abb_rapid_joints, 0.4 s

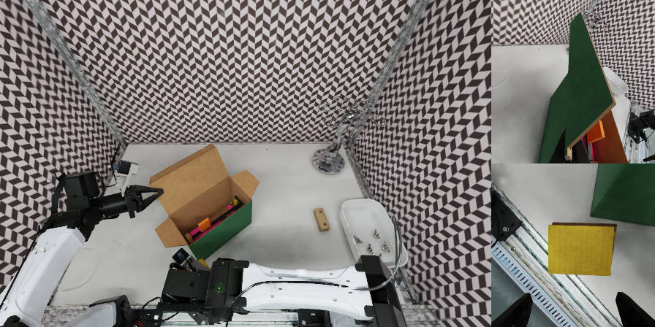R joints 85 94 83 -61 12 34, 67 51 160, 21 27 -94, 76 -65 -1, 84. L joints 11 66 50 -23 66 7, 299 208 250, 48 -84 -26, -67 -54 50, 4. Camera -42 -53 797, 64 0 -77, 0 -100 -1
T_ROB_R: MoveAbsJ [85.0,94.0,82.9,-61.2,11.8,33.7], vmax, fine, tool0;
T_ROB_R: g_MoveTo 83.9;
T_ROB_L: MoveAbsJ [10.8,65.7,49.6,-23.4,65.7,6.6], vmax, fine, tool0;
T_ROB_L: g_MoveTo 3.8;

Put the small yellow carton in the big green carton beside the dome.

T_ROB_R: MoveAbsJ [85.3,92.6,82.8,-59.5,15.2,34.3], vmax, fine, tool0;
T_ROB_R: g_MoveTo 84.9;
T_ROB_L: MoveAbsJ [10.8,65.8,49.6,-23.4,65.7,6.7], vmax, fine, tool0;
T_ROB_L: g_MoveTo 0.0;
